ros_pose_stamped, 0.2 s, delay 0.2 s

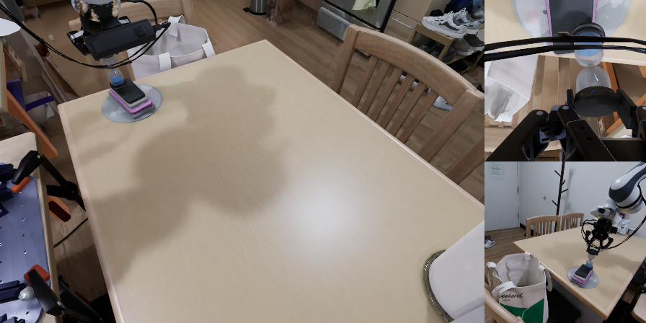R 391 316 166, -11 52 -85, -98 -17 2, 46. Camera 372 -423 533, 31 55 -78, 87 -49 -1
pose: {position: {x: 0.3914, y: 0.3165, z: 0.1656}, orientation: {x: -0.734, y: 0.620, z: 0.217, w: 0.169}}
gripper: {position: 0.0465}

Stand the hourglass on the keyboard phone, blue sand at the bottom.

pose: {position: {x: 0.4076, y: 0.3200, z: 0.1657}, orientation: {x: -0.732, y: 0.619, z: 0.216, w: 0.182}}
gripper: {position: 0.0065}
